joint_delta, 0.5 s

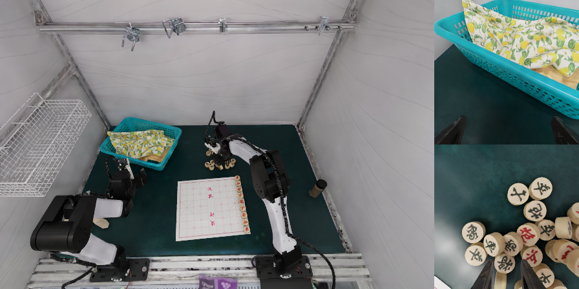R joints 24 129 101 -38 -8 -20, 470 -65 39, 29 28 -91, 71 -70 1, 30. L joints -1 89 21 43 -13 -7, 376 330 79, 88 21 -42, 24 -97 1, 93. Camera -127 -52 872, 64 -1 -77, -2 -100 0

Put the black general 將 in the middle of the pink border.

R500515497495503499499
